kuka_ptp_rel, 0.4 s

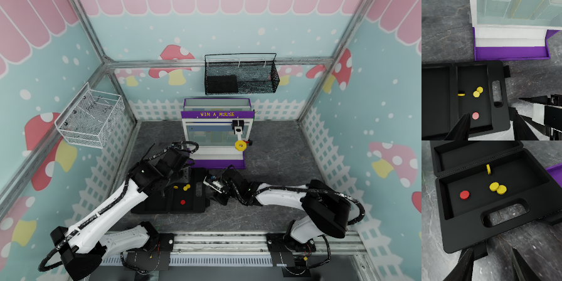R joints 54 89 40 6 -16 -7, 195 41 76, 20 73 -66, 94 -33 -9, 39. L joints -43 62 67 -61 -15 -35, 226 156 236, 57 -18 -80, -10 -98 15, 47. Camera -126 37 881, 62 1 -78, 0 -100 -1

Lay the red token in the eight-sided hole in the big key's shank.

R: PTP_REL {A1 4.05, A2 8.78, A3 14.87, A4 -12.38, A5 0.16, A6 -5.99}
R: GRIP(37.7)
L: PTP_REL {A1 17.13, A2 -6.43, A3 -7.50, A4 3.14, A5 10.80, A6 12.31}
L: GRIP(41.8)
